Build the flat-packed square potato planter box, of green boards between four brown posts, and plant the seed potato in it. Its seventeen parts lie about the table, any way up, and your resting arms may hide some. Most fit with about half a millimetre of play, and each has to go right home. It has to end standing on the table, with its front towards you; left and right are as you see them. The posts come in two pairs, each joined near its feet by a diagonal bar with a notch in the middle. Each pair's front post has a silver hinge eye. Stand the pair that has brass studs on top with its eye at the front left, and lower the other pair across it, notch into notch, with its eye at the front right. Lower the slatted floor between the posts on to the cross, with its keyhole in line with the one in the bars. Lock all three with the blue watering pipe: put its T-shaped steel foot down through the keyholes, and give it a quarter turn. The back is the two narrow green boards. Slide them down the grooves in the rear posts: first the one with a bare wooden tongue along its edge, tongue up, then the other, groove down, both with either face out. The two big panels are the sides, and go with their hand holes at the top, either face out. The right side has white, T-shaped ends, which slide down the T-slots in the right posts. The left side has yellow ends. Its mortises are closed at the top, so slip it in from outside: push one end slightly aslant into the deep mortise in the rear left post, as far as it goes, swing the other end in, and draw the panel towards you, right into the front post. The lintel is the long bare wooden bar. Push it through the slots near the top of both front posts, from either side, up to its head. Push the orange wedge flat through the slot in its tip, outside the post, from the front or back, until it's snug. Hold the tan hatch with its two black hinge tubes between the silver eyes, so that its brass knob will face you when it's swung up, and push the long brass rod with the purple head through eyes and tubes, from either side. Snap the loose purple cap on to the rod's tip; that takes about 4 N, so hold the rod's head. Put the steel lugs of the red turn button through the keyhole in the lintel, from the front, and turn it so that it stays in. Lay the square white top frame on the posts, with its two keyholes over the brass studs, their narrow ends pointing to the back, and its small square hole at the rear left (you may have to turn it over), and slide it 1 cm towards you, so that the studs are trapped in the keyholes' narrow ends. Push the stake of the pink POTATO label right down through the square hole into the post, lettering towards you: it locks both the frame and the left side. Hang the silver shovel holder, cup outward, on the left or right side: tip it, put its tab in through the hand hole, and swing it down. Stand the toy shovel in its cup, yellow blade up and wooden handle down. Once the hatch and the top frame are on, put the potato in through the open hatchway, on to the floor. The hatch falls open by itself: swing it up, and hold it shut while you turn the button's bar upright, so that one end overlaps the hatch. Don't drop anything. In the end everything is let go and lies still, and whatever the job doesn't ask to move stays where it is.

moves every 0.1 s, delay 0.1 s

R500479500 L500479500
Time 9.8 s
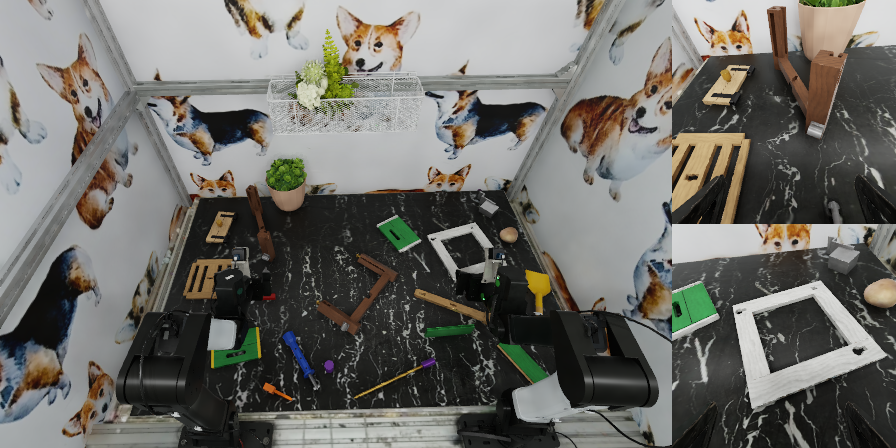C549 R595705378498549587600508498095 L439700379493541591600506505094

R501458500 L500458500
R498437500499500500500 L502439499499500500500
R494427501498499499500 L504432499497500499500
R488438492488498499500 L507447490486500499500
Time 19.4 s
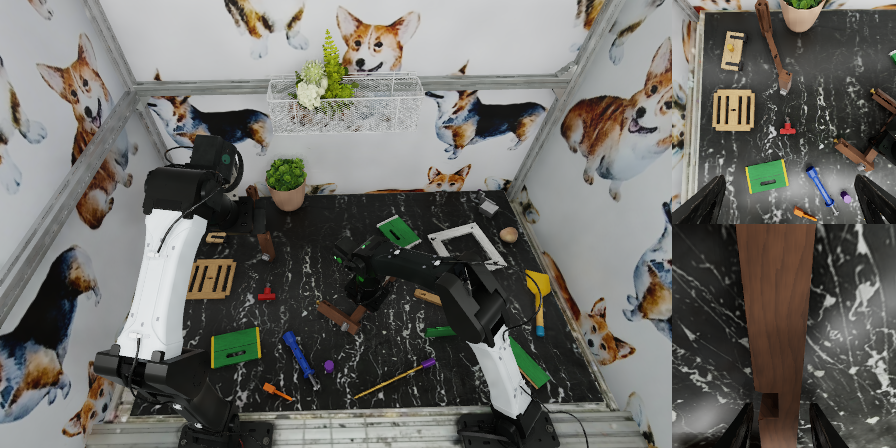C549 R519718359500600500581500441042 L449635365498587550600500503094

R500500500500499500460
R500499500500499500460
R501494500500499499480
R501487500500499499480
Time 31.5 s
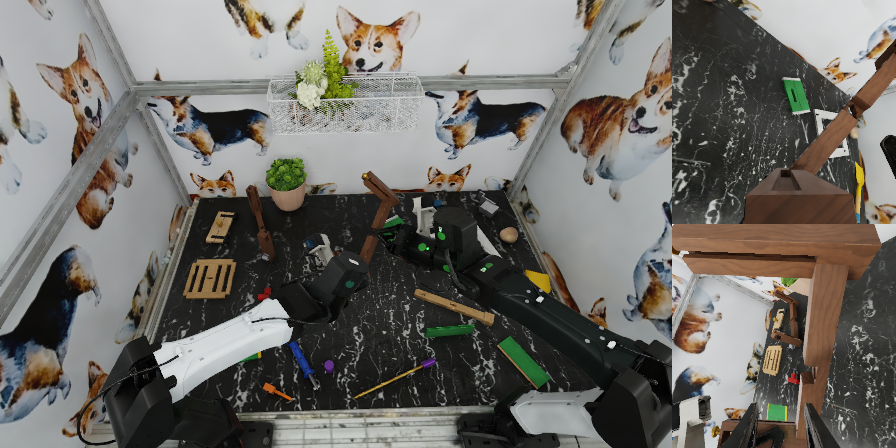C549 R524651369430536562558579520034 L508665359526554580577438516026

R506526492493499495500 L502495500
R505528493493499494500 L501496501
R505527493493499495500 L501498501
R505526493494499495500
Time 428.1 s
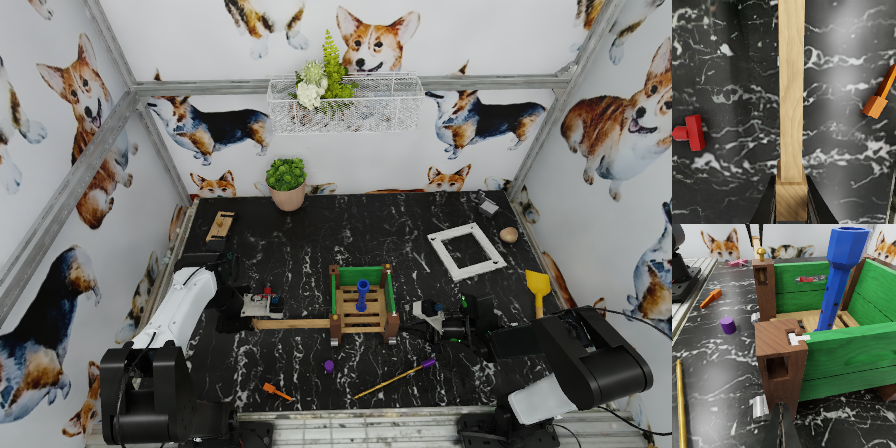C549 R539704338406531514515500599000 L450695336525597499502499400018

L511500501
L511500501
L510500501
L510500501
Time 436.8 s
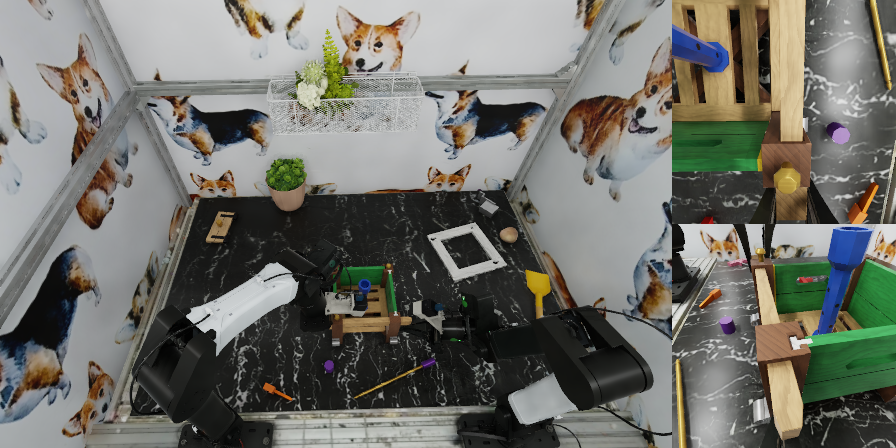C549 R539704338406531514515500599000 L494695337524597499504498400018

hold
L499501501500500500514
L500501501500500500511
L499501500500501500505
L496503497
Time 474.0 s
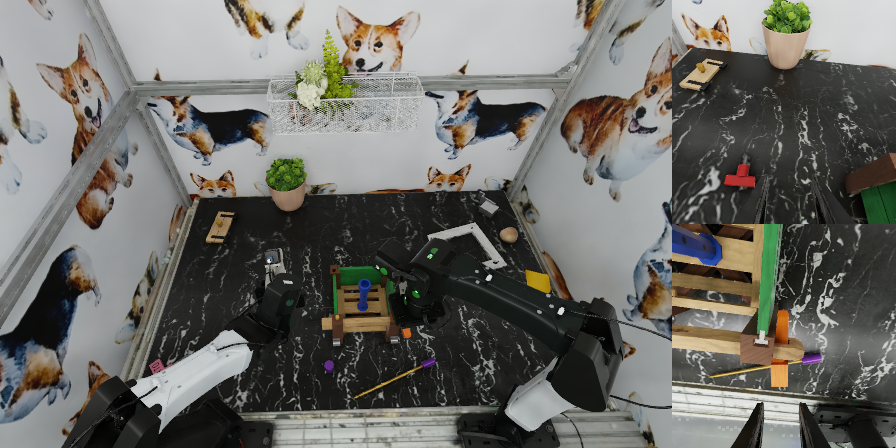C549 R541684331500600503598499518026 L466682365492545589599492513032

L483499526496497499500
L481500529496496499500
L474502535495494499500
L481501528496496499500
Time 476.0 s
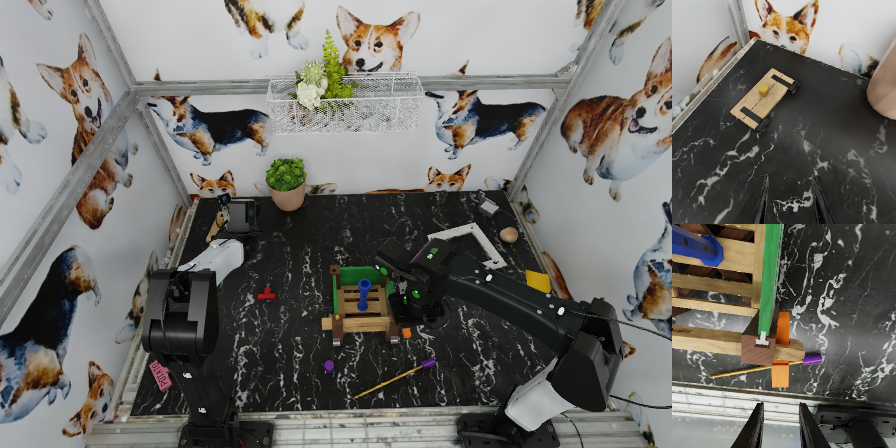C549 R541684331500600503598500518026 L428691408464562569588497548032

L474516520495493499500
L473519522494493499500
L470519528494492499500
L473518521495492499500
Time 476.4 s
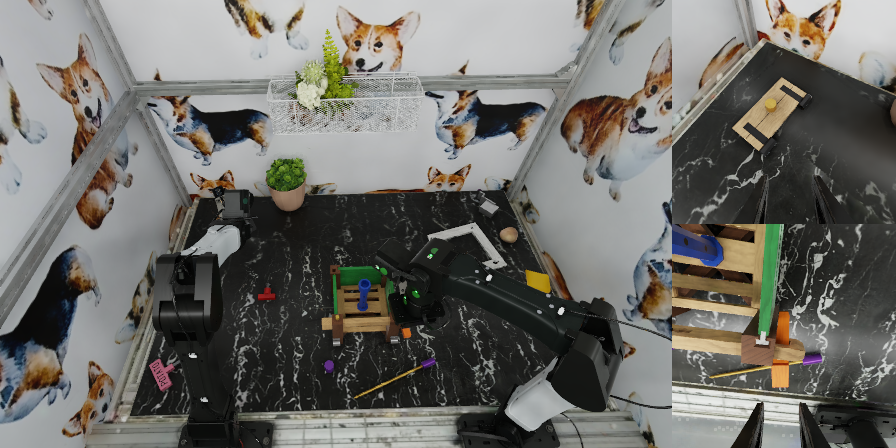C549 R541684331500600503598500518026 L420694416460565565585498553032

L476520514495493499500
L481520510495494499500
L482519511496495500500
L482518510497495500500
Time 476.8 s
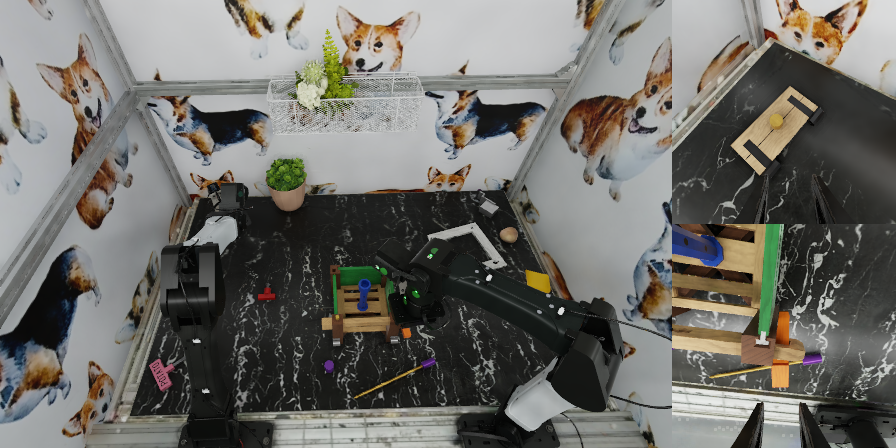C549 R541684331500600503598500518026 L415698422458567561582499557032

L483516507497496500500
L485513506498496500500
L486511506498496500500
L487511506498496500500
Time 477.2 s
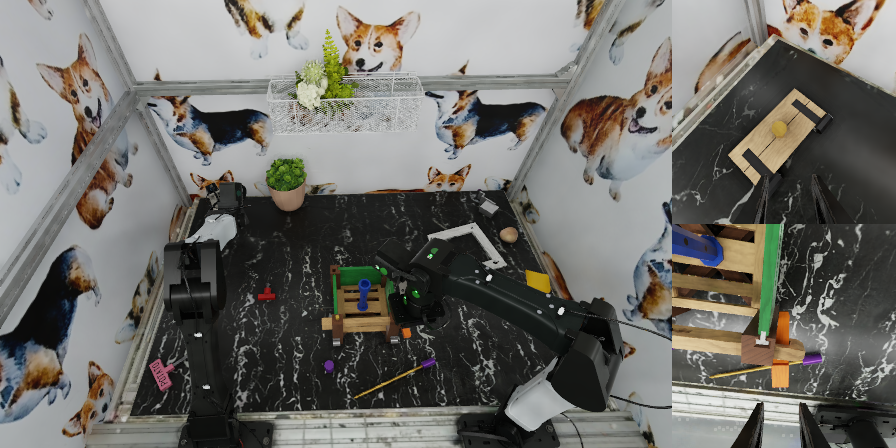C549 R541684331500600503598500518026 L412702425457568559581500559032

L487512506498496500500
L486513505498496500500
L487512502498496500500
L489510501498497501500
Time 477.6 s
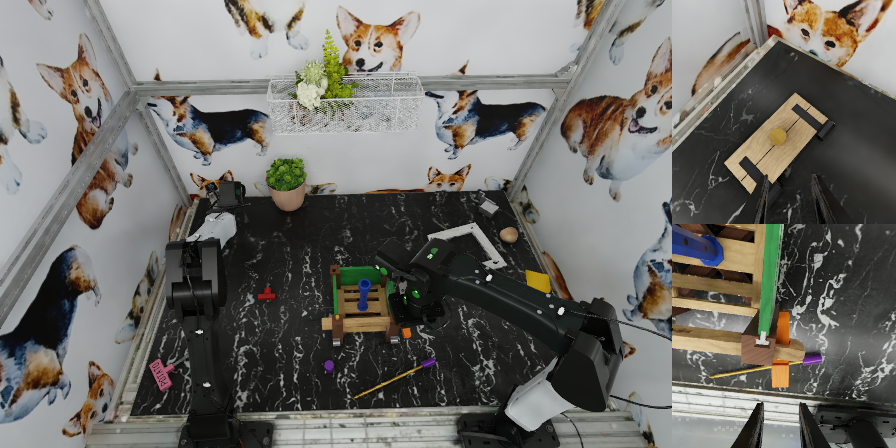C549 R541684331500600503598500518026 L411703427457569558580500560032

L491507500498497501500
L492506500498497501500
L492506500498497501500
L492507500498497500500
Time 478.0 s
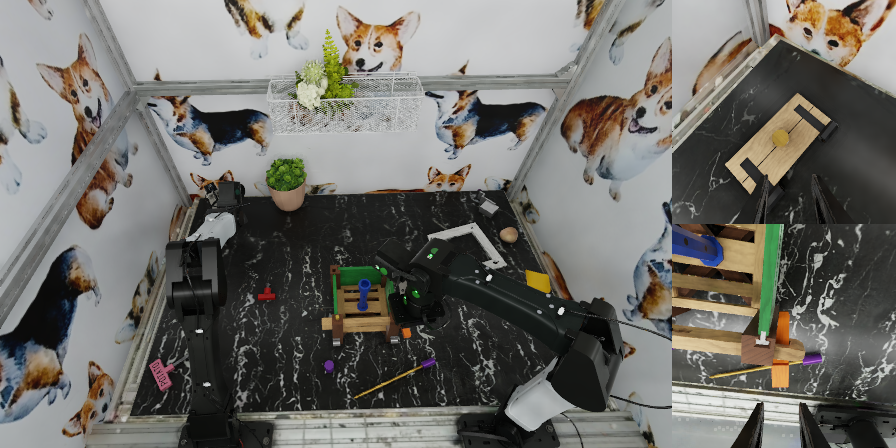C549 R541684331500600503598500518026 L410704427456569558580500560032

L493507499
L494506498
L496502499
hold
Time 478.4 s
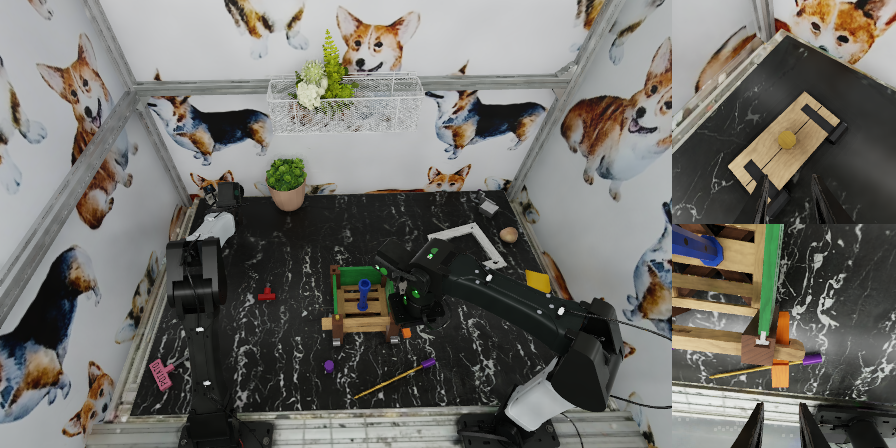C549 R541684331500600503598500518026 L408706427455570555579502562032

L501498502
hold
hold
hold
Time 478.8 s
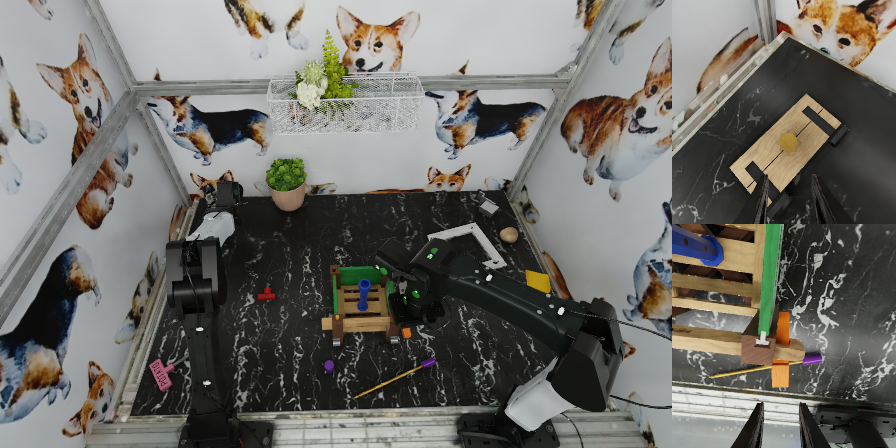C549 R541684331500600503598500518026 L408705427455570556578501562032

hold
L496508506
L492515511500501501500
L490518513
L492514509
L492507509
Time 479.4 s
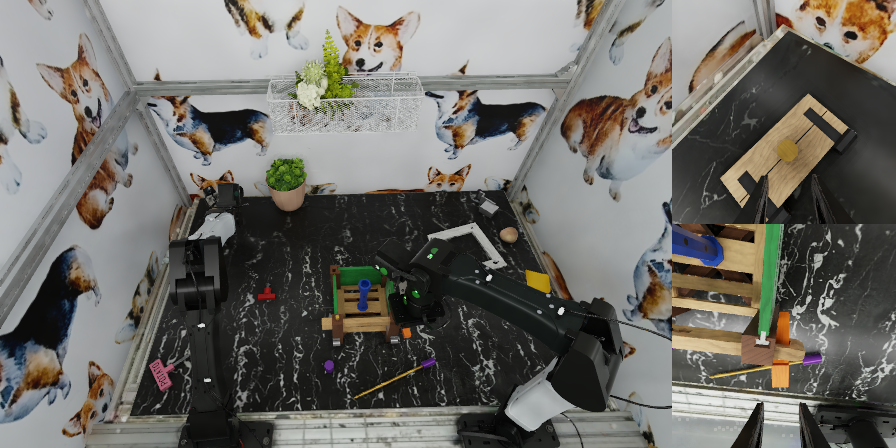C549 R541684331500600503598500518026 L406711429454571554578502563032

L493501512503502500500
L494500514504502500500
L495502511503502500500
L496504509502502500500
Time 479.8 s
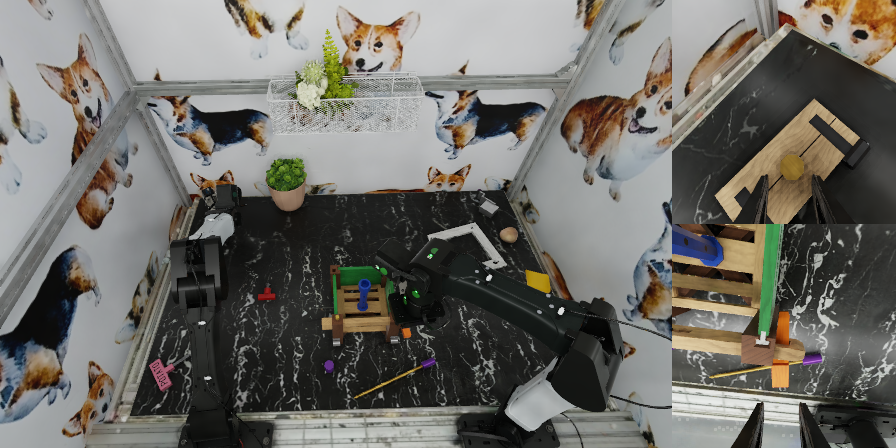C549 R541684331500600503598500518026 L404713431453570554577503563032

L497504509502503500500
L496503510502503500500
L496503510502503500500
L497501509502502500500
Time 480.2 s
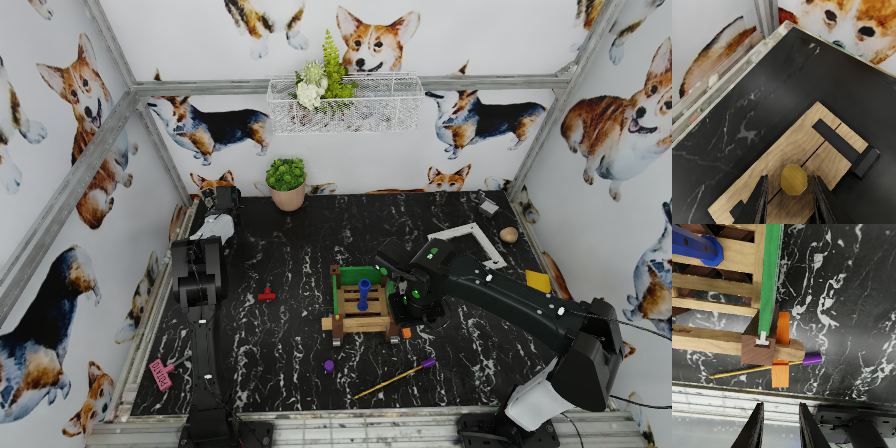C549 R541684331500600503598500518026 L403715432453570554577503563032

L499499507502502499500
L500498506502503499500
L501497505502503499500
L501498504502502499500
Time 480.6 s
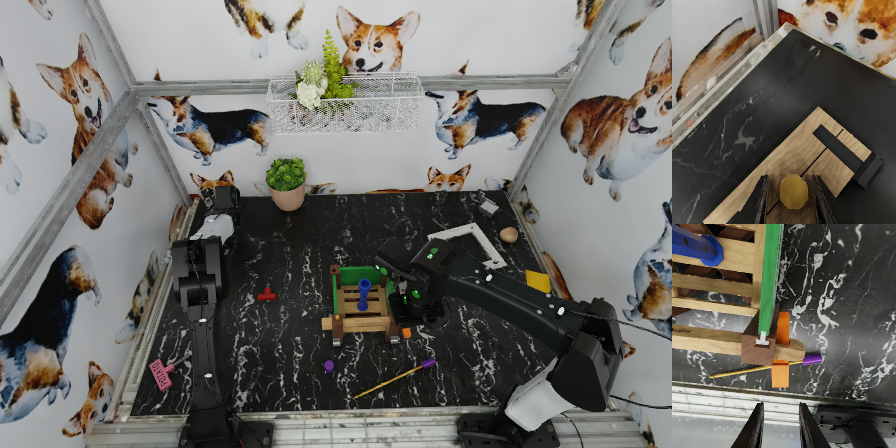C549 R541684331500600503598500518026 L402716433453570554577503563032

L500498504
L500498503
L500498502
hold
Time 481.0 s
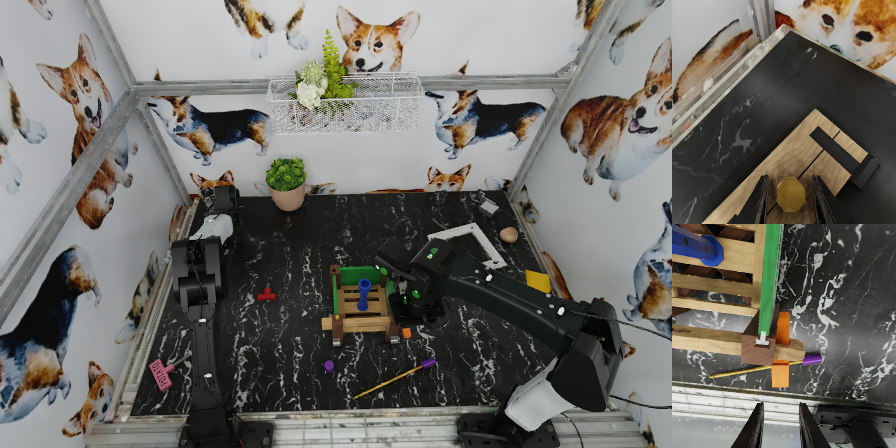C549 R541684331500600503598500518026 L402716434454569556578501562032

hold
hold
hold
hold
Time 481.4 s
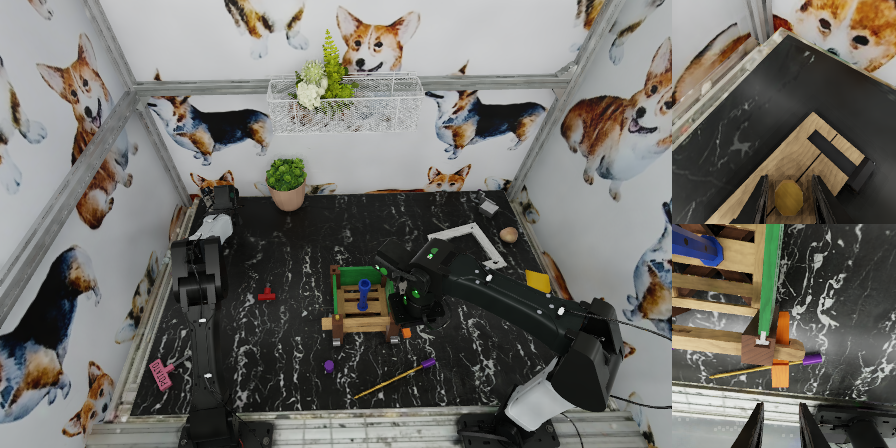C549 R541684331500600503598500518026 L402715435455569557579501562032

L500501499499500500469
L501501499499500500469
L501501499499500500485
L500501499499500500485
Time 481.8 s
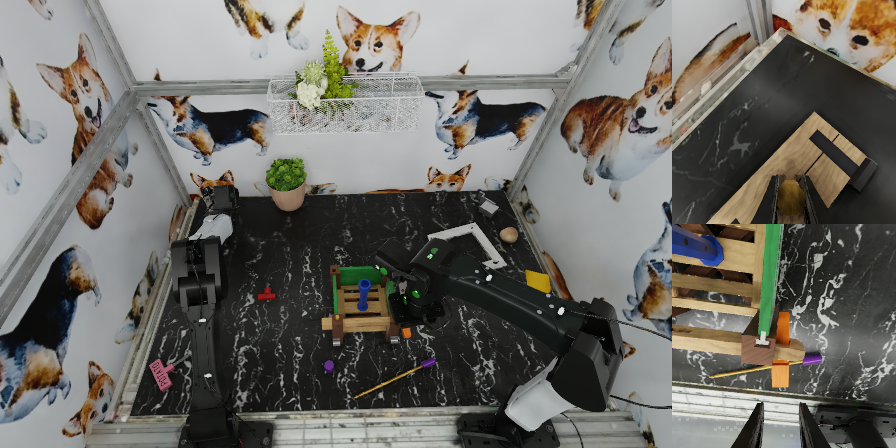C549 R541684331500600503598500518026 L402715435455569557579501562017

L500501499499500500484
L500495498
L500489498
L500477498
L500466498
L501467498
L500468500
L500469503504500501490
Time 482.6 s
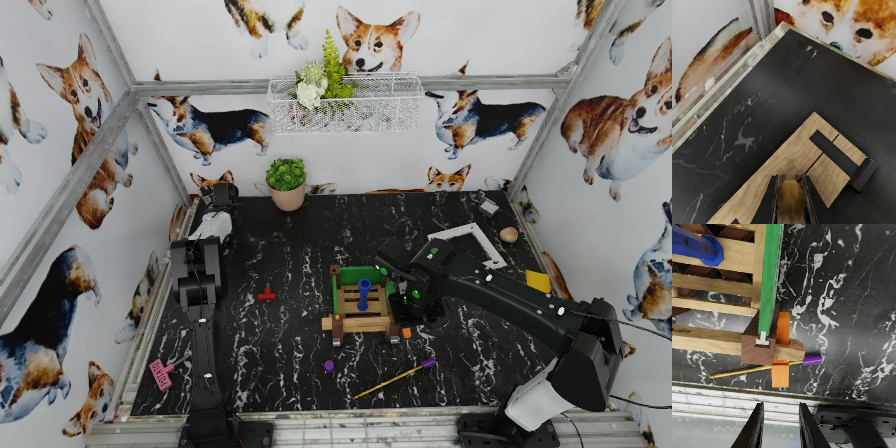C549 R541684331500600503598500518026 L402715433455572553579503562017

L500469504504500501490
L500470504504500501490
L500470504505500501490
L499471505505500501490
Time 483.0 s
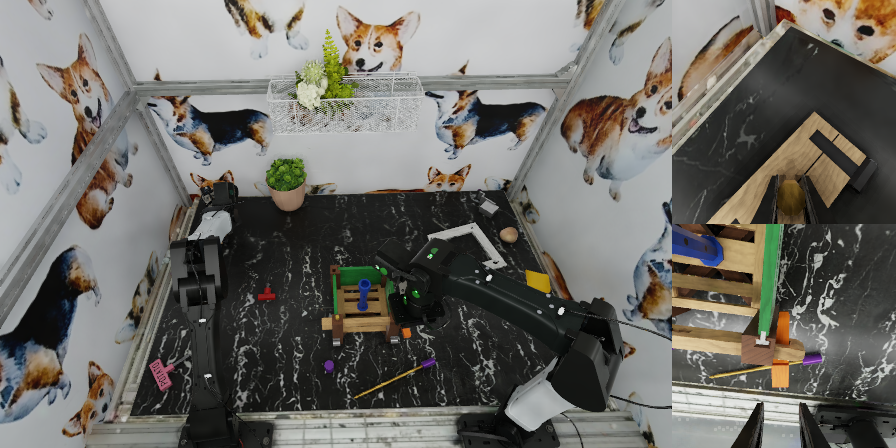C549 R541684331500600503598500518026 L403714433456573552579504562017

L499475506506500501490
L499485505504500501490
L500496502
L500503502
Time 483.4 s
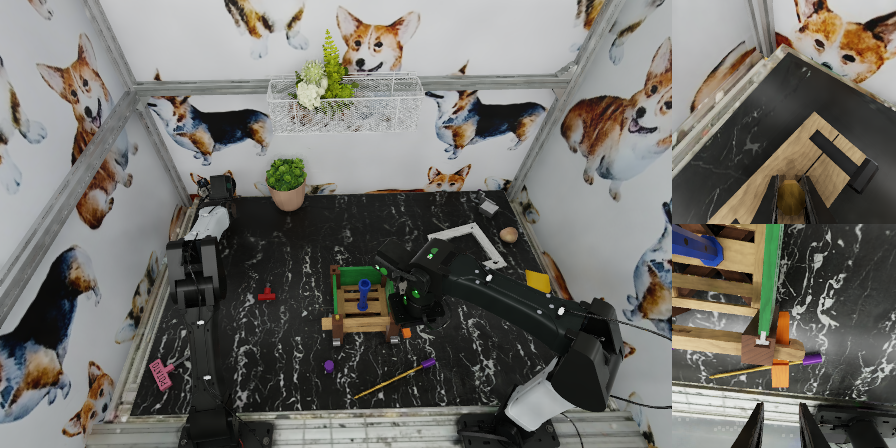C549 R541684331500600503598500518026 L402706434455570556579501562017

L500504501
L500504501
L500504501
L500504501
L500505500
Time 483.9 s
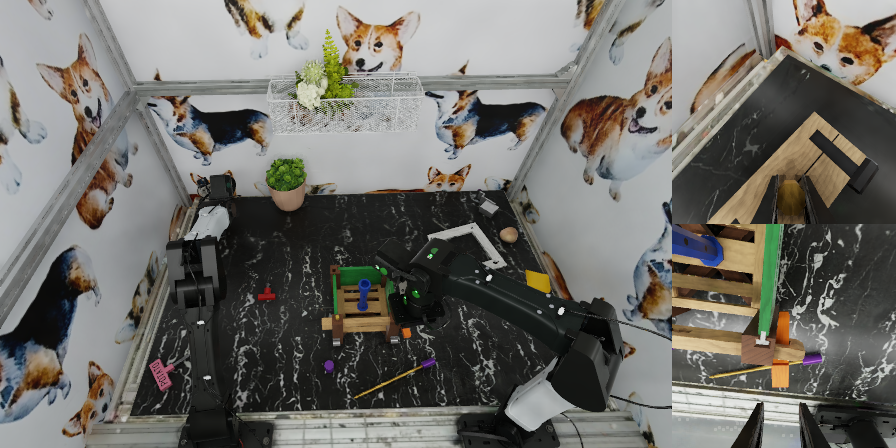C549 R541684331500600503598500518026 L402706434455569556579501562017

L500505500
L500506499
L500506499
L500506499
L505505485499496500490
L510505470499492500490
